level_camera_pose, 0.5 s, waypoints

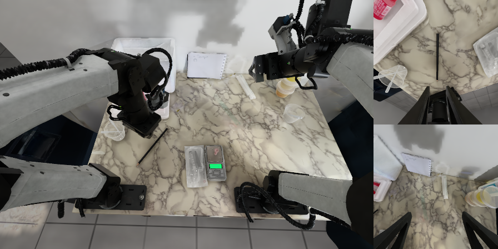R 236 364 419, -18 73 66, 97 3 23, 93. L -131 464 257, -1 100 -1, 84 0 -55, 30. Camera 573, -1 85 52, 100 1 0
R559591355482573566597503523093 L467616314499600499584500445030

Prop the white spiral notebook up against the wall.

R559591353483575564597502523094
